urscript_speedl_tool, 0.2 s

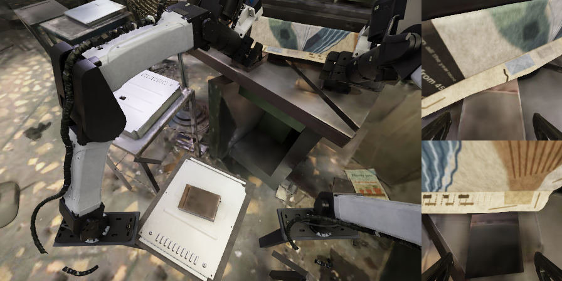R 362 307 421, 26 69 67, 94 0 -35, 92. L 114 305 534, 62 56 55, 67 -1 -74, 93. Camera 563, 1 83 56, 100 -1 0

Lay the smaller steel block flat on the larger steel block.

speedl(in_tool([0.000, 0.000, 0.000, 0.00, 0.00, 0.00]), a=5) # right
rq_move(0) # right
speedl(in_tool([-0.017, 0.002, 0.032, 0.00, 0.00, 0.00]), a=5) # left
rq_move(0) # left
